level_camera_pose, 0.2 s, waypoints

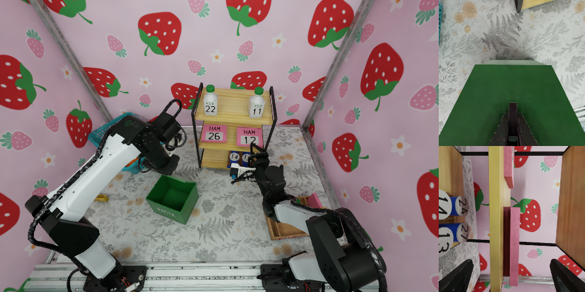R 129 598 454, -24 4 97, -1 -100 4, 83. L -179 553 340, 6 99 16, 93 1 -35, 9. Camera 791, 0 77 63, 100 0 0
R532649363476504597499400504083 L455638335506599516593501465009

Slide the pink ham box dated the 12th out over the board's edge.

R533653364489514598499401514084 L455638335506599516594501465002
